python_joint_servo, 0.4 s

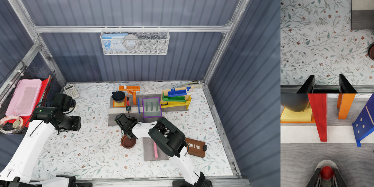R joints 50 127 76 0 35 35, 398 24 24, 76 2 -65, 3 -100 0, 20. L joints -7 73 74 -75 -4 -5, 254 285 218, 29 2 -96, 0 -100 -2, 39. Camera -113 -45 925, 63 0 -78, -2 -100 -1
right.servo_j([0.874, 2.220, 1.320, -0.008, 0.610, 0.615])
right.gripper.move(0.020)
left.servo_j([-0.116, 1.282, 1.298, -1.304, -0.069, -0.086])
left.gripper.move(0.039)

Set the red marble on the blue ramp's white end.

right.servo_j([0.829, 2.019, 1.314, -0.213, 0.566, 0.556])
right.gripper.move(0.017)
left.gripper.move(0.040)
